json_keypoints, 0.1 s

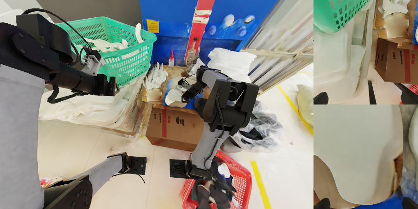R 439 -191 43, 14 24 -96, 79 -61 -4, 91. L 274 218 311, 49 0 -87, 0 -100 0, 92. Camera 47 -17 583, 51 7 -86, 6 -100 -4
{"right": {"points": [422.1, -220.0, 158.3, 394.9, -156.4, 45.4, 482.9, -224.8, 40.8]}, "left": {"points": [215.8, 218.5, 415.9, 274.1, 161.9, 311.3, 274.3, 273.9, 310.7]}}

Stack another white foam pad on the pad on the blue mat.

{"right": {"points": [424.6, -223.8, 135.3, 394.1, -159.5, 23.7, 482.5, -227.9, 16.3]}, "left": {"points": [215.7, 218.4, 416.0, 273.9, 161.8, 311.4, 274.2, 273.8, 310.9]}}
